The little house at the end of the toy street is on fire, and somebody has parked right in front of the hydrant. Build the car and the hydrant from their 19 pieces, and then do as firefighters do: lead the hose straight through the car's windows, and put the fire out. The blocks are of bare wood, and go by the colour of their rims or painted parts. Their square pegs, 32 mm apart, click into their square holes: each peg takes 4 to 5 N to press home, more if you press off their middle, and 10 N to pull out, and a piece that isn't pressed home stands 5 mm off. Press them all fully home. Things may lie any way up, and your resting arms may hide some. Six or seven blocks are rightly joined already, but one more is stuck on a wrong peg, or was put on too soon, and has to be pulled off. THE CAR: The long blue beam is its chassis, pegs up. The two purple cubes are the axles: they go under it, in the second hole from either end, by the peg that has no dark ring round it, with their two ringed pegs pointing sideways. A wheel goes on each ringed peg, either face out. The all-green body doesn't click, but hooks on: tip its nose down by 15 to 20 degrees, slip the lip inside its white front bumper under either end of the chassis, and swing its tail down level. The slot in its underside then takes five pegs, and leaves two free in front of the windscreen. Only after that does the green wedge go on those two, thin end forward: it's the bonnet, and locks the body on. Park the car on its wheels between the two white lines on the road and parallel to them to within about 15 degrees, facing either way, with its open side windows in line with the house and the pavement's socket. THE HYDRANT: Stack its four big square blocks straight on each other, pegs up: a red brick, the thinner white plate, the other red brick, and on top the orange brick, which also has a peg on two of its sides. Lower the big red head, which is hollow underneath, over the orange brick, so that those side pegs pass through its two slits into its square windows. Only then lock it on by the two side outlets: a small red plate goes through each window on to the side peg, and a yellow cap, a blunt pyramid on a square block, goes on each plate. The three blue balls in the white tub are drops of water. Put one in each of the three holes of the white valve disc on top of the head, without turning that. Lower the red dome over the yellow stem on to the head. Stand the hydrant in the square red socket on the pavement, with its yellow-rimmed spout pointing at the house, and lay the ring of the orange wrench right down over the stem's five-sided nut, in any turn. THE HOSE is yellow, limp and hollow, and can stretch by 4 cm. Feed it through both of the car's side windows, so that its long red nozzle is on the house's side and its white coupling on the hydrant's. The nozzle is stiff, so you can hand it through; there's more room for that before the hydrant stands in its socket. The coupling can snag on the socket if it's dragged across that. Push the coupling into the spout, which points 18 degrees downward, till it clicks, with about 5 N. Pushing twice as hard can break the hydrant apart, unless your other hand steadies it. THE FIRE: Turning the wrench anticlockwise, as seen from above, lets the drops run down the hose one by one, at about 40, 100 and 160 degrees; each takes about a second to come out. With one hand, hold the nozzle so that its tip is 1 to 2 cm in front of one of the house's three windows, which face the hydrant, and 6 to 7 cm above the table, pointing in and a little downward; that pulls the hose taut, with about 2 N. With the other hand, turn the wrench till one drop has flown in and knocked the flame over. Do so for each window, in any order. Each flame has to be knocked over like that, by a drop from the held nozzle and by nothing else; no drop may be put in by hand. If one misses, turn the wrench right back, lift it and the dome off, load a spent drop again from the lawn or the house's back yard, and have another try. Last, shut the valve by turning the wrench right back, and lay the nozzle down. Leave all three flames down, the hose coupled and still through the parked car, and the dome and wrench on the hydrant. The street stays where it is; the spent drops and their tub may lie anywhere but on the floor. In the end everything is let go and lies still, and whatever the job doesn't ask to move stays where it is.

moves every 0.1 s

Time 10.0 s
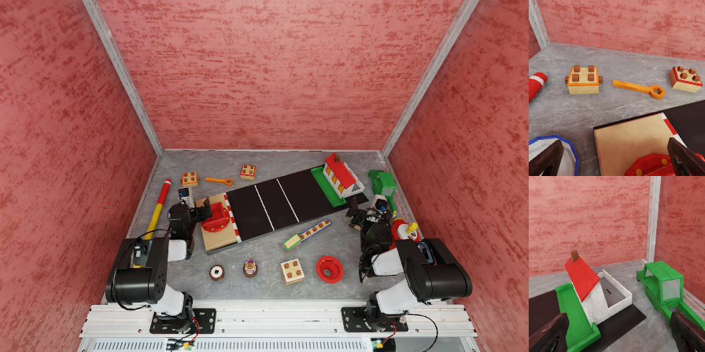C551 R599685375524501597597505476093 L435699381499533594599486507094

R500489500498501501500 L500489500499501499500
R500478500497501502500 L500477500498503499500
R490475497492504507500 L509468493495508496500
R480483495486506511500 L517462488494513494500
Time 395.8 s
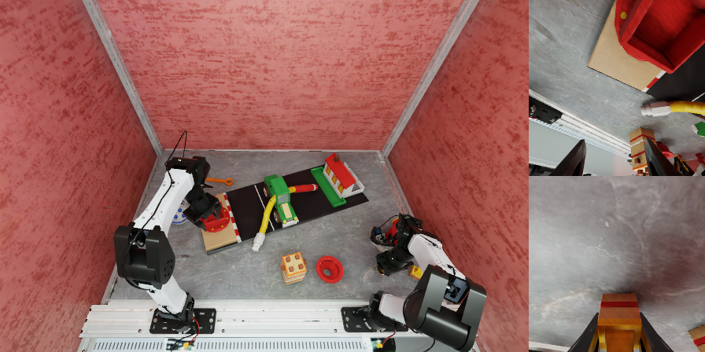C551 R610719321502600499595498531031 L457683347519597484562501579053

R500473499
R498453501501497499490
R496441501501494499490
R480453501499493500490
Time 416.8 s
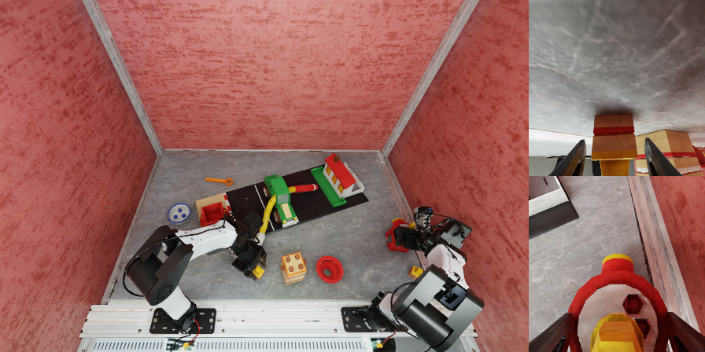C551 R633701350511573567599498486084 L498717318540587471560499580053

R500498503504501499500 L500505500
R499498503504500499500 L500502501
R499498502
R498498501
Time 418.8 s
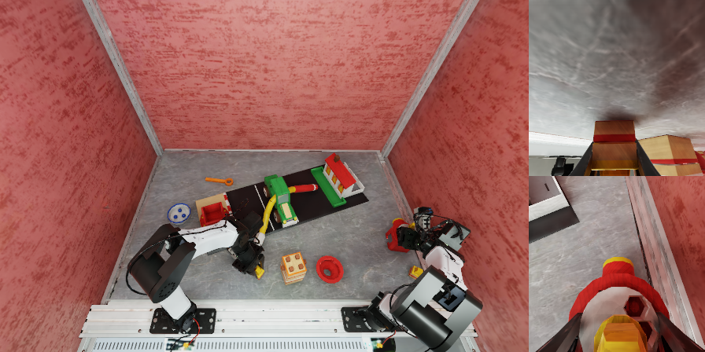C551 R633701351512571569599498485064 L498718317539587470559501580031

R500499501500500500460 L501500500500500500471
R500499501500500500460 L501500500500500500471
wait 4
R500486500499500501490 L500490500501501499490
R500472500499499502490 L500481500503503499490
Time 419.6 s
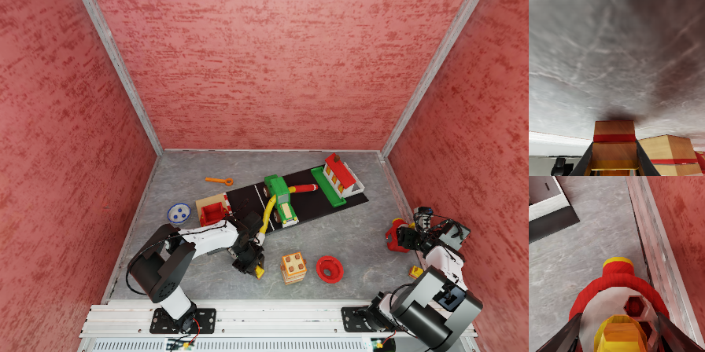C551 R633701350511572568599499485064 L498717318539587470559501581031

R489463498496498503490 L500480500507507498490
R481456496496496503490 L500481500511511497490
R477461494496496503490 L499485499511512497490
R472469490494497503490 L498489499512513498490
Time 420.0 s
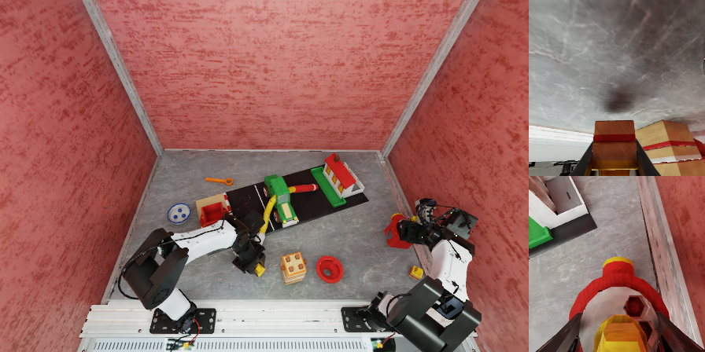C551 R627689350505575566599502490064 L499714318538589474565494576031

R467475487492497504490 L498490499513513498490
R463475486491497503490 L499489500514514497490
R476479489494499501490 L498491500511511497490
R478478489495500500490 L497493500511511497490
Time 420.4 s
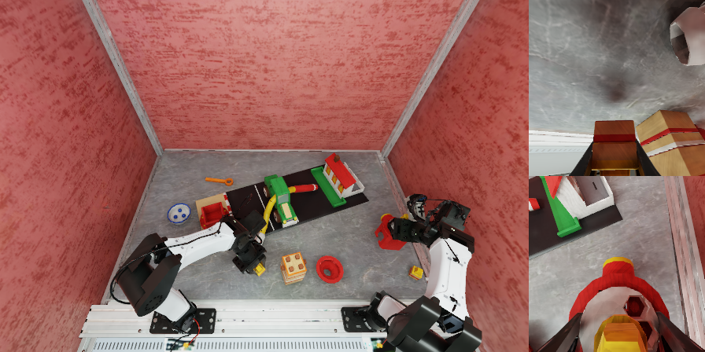C551 R616684347498580560600506495064 L499711318538590480572485567031

R476479488494501500490 L497495499512512497490
R469474488494499499490 L498494498513514497490
R479476491497500498490 L499494498511511497490
R481476490497502498490 L499494499511511497490
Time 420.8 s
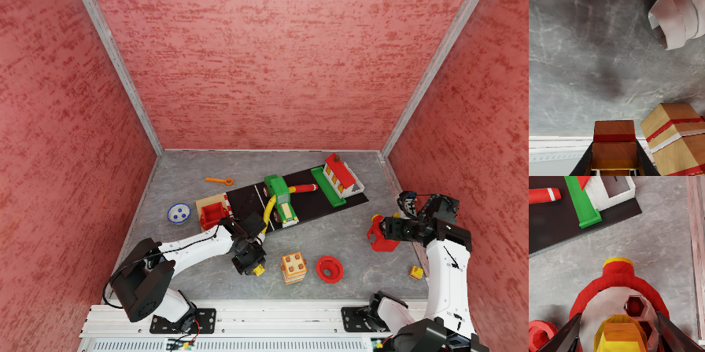C551 R606679344495583555600506500064 L499710318537591483578479559031

R478477489496502497490 L498495499512512497490
R471473489496501497490 L498494499514514497490
R481477491499502497490 L499495500512511497490
R484478490499504496490 L499495500512511497490
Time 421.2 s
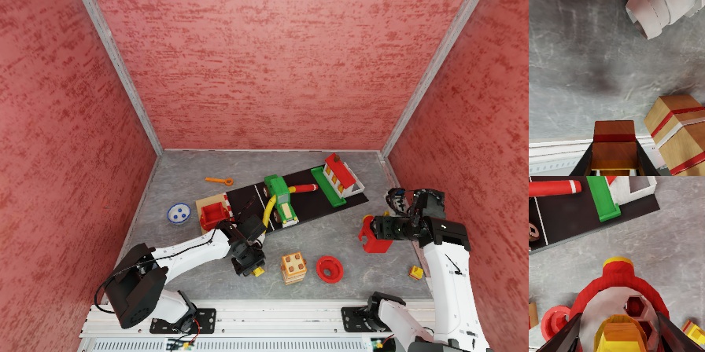C551 R595673341494586550600505504064 L498709317537592489583473548031

R481479489499504496490 L499495500513512496490
R473474490499502495490 L499494500514514496490
R483477493501503496490 L500494501512511496490
R485479493502505496490 L501494501513512496490
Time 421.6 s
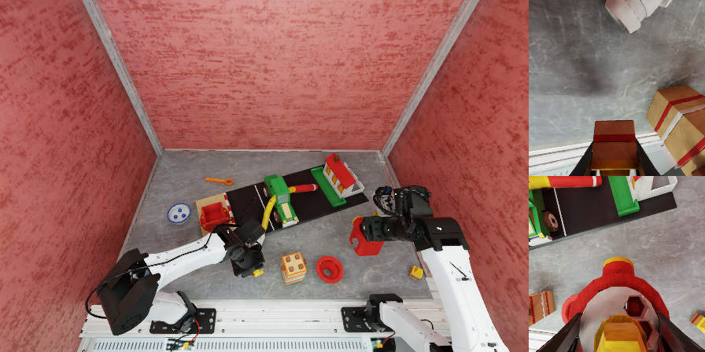C551 R585668338492588548599504510064 L498708316538592493587467538031

R482483492502506495490 L501495501514512496490
R472480491503503495490 L501494500515514496490
R483482496504505496490 L501493502512511496490
R487485499505508496490 L501493502513511496490
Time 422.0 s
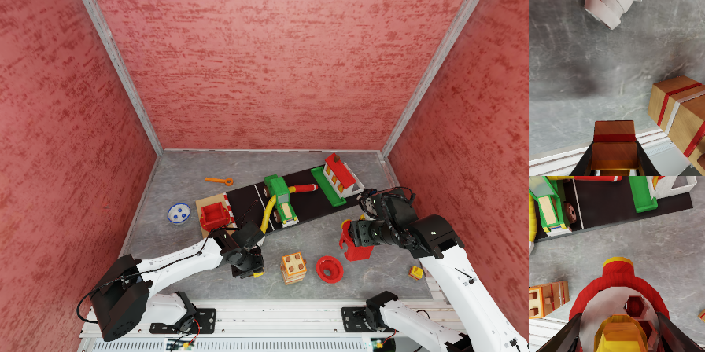C551 R574665333492588546599501514064 L498707316539592498589462525031

R484488499506508495490 L501494502514512496490
R472486497507505495490 L501494500515514496490
R483486501508506497490 L502494502513511496490
R485487503509508498490 L502493503513511496490
